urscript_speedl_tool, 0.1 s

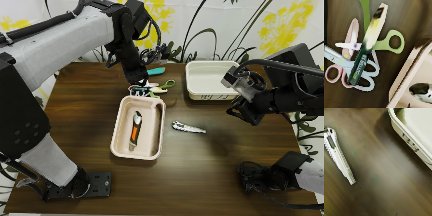R 217 435 218, -35 88 31, 66 0 75, 29. L -68 456 341, 18 98 10, 34 4 -94, 46. Camera 596, 1 90 44, 100 -1 0

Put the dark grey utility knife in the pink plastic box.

speedl(in_tool([0.000, 0.000, 0.004, 0.00, 0.00, 0.00]), a=5) # right
rq_move(171) # right
speedl(in_tool([0.016, -0.056, 0.004, -0.10, 0.00, 0.51]), a=5) # left
rq_move(130) # left
